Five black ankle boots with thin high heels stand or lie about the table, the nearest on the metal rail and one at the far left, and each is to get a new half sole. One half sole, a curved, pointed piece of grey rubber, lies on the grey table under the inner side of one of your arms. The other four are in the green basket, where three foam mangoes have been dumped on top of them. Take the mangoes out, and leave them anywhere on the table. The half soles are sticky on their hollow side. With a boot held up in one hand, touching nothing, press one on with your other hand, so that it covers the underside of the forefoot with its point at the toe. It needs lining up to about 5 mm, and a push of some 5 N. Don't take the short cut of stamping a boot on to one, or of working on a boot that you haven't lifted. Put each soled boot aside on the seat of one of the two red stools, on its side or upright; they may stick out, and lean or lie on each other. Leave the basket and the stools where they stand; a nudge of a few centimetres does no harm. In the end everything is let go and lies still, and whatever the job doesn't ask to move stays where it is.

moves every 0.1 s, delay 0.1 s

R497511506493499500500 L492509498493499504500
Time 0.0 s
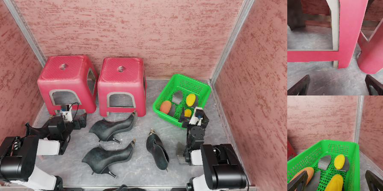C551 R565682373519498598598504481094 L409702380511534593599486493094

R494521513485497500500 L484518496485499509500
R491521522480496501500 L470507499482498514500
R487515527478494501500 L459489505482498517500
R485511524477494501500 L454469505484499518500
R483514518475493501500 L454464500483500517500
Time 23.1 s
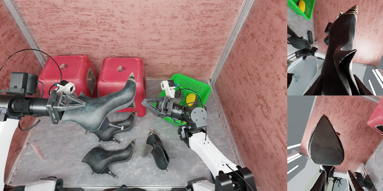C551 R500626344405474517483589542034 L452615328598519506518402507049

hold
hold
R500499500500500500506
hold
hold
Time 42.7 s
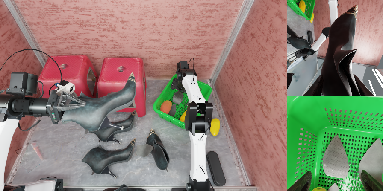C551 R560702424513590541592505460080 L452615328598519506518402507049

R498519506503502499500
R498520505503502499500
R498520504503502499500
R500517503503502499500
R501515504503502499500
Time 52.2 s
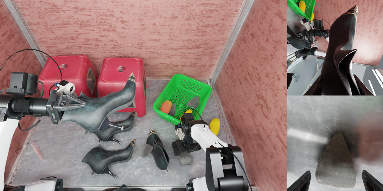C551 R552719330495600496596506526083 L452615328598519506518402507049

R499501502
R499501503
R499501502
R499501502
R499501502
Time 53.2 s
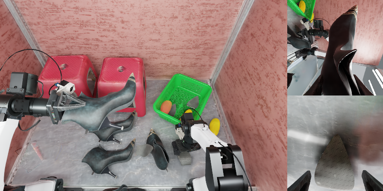C551 R552719331495600498597505525083 L452615328598519506518402507049

R500501498
R500501498
R500501498
hold
hold
hold
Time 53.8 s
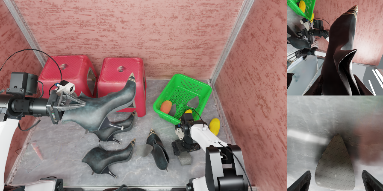C551 R552719331495600497597505525083 L452615328598519506518402507049

hold
R500500499500500500495
R500500500500500500495
R500500500500500500493
R500499500500500500493
R500499500500500500493
R500499500500500500493
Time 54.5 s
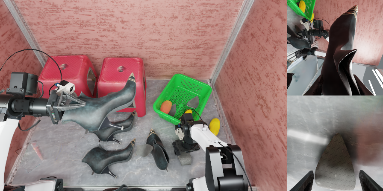C551 R552719331495600497597505525072 L452615328598519506518402507049

R500499500500500500493
R500499500500500500493
R500499500500500500493
R500499500500500500493
R500499500500500500495
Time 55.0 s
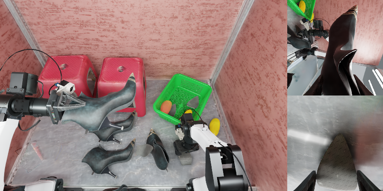C551 R552719331495600497597505525065 L452615328598519506518402507049

R500499501500500500506
hold
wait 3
R501492494497500500500
R501485488495500500500
R500471489495499501500
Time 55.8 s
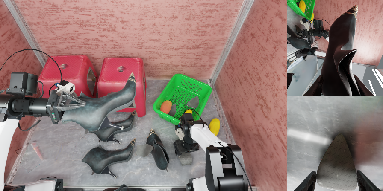C551 R552719330495600496597506525065 L452615328598519506518402507049

R499460492496498502500
R488451512507500508500
R479448529516502514500
R470452544523507520500
R465458554527511524500
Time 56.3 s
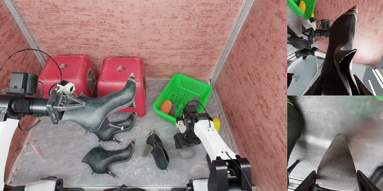C551 R549702335489599506596509525065 L452615328598519506518402507049

R462464558527513528500
R460463563528513530500
R458458563528512533500
R457453561528510534500
R456449555527508536500
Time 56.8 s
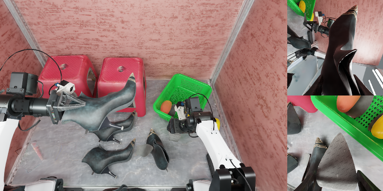C551 R537690353465586537594531515065 L452615328598519506518402507049

R456447549525505537500
R458445540523502538500
R460440534522499538500
R461437524521496537500
R462433517521493536500
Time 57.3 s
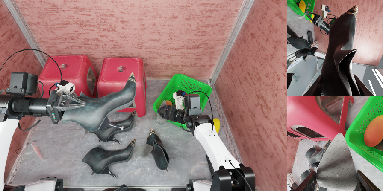C551 R524676367441556558576563517065 L452615328598519506518402507049

R465432507519490535500
R468432500518488534500
R471433491517486532500
R473433484517484530500
R476434476516482528500
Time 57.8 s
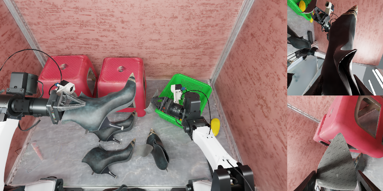C551 R513659370421521558544584530065 L452615328598519506518402507049

R479436470515481526500
R482439464514480523500
R484442459513479522500
R488445454511478520500
R490448450510478518500
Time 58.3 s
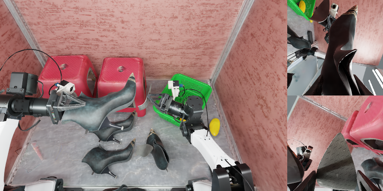C551 R505641361409491541510590542065 L452615328598519506518402507049

R494453450508479516500
R496456450507480515500
R498463456506484512500
R500470462506487510500
R501479472505491507500
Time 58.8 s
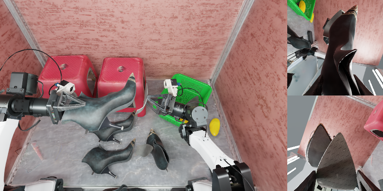C551 R502627348406473520483589543065 L452615328598519506518402507049

R501486480505494504500
R501492487505497503500
R501495490505499502500
R501496492506499502500
R501496493505500501500
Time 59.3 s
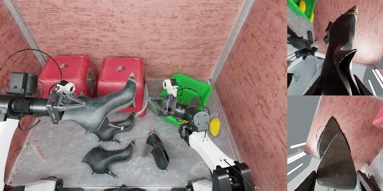C551 R502623343406469514477588542065 L452615328598519506518402507049

R501497494505500501500
R501498495504500501500
R501499496503500501500
R501500498
hold
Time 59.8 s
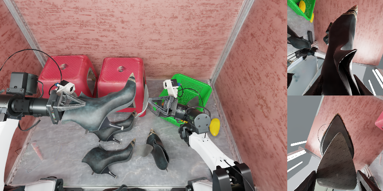C551 R502622342406467512476585546065 L452615328598519506518402507049

hold
hold
hold
R500501502
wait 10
R501501503500502496500 L500491492508504496490
R502502504501504492500 L500483484515508492490
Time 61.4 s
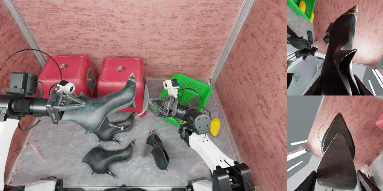C551 R502622342406467512476585546065 L452615328598519506518402507049

R504490494508504491500 L502484486514508493490
R506476482515503491500 L504487490510508494490
R506468477518501494500 L503493495505505496490
R505469477517501496500 L502495498502503497490
R503481486511500498500 L501495497501503497490
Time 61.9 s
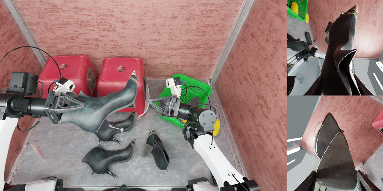C551 R504616337404474512484582555065 L452612326599515503515401494049

R502490493507500498500 L501495496501503497490
R502493497505500499500 L501494496501503497490
R502493497505501499500 L501494496500502497490
R501492497505501499500 L501494496500502497490
R501492497505500500500 L501496497
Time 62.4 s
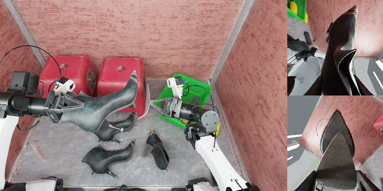C551 R504616336404475512485581556065 L452612325599514501514401493049

R501492496505500500500 L501497497
R501493496504500500500 L500498498
R501496497503500500500
R501497498
R501498498
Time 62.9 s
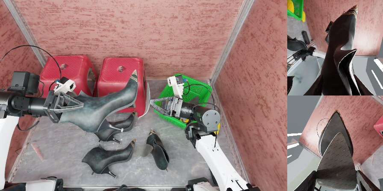C551 R504614336404475511486580559065 L453611325599512500512401493049

R500499498
hold
hold
hold
hold
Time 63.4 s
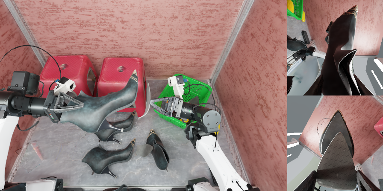C551 R504614335404475510486579560065 L453611325599512500512401493049

hold
R499501502499499498500
R498501504499498497500
R498499507498498495500
R498500511497498495500
R498502513496498494500
R498505512495499495500
R498505512495499495500
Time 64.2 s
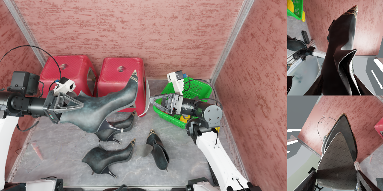C551 R504610336403479507488577562065 L453611325599512500512401493049

R499504512495499495500
R499502514495499495500
R499503514495499495500
R498504513495499496500
R497505513495500497500
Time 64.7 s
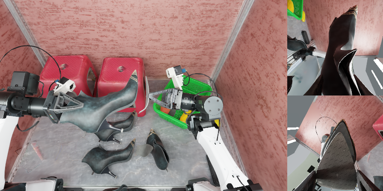C551 R503609338402483506490578562065 L453611325599512500512401493049

R497504514496501498500
R496503514496501498500
R497503512496501498500
R495504510496501499500
R493505509496501499500
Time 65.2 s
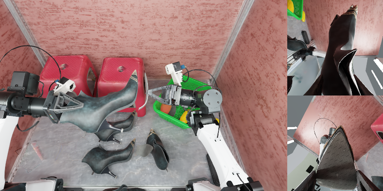C551 R503608341401485507492578562065 L453611325599512500512401493049

R490504508496501499500
R489503508496501500500
R489503508496502500500
R489504509496502500500
R489503509496502500500
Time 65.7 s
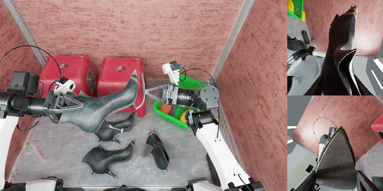C551 R500607341401485506493578562065 L453611325599512500512401493049

R489503508496502500500
R489503508496502500500
R489504509496502500500
R488503508496502500500
R489502507497501500500
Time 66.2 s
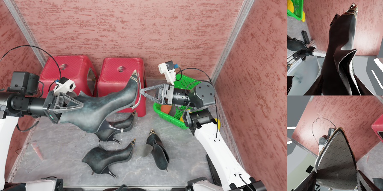C551 R497607341401486507493578562065 L453610324599512500512401492049

R489501507
R488501507
R486501505
R486501504
R485501502
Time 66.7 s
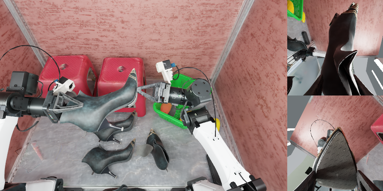C551 R494607343401485509494579561065 L452610325599512501512401492049

R483502501 L501502501
R500500500500500500500 L502503501
R500500500500500500500 L502504501
R499501498 L502504502
R498501499 L502504502
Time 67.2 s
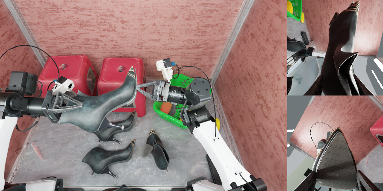C551 R494605344402485511495578562065 L452610324599511501511401491049

R498501499 L501504502
R498501499 L501504502
R498501499 L501504501
R498501499 L501504501
R498500496500497500500 L501504502
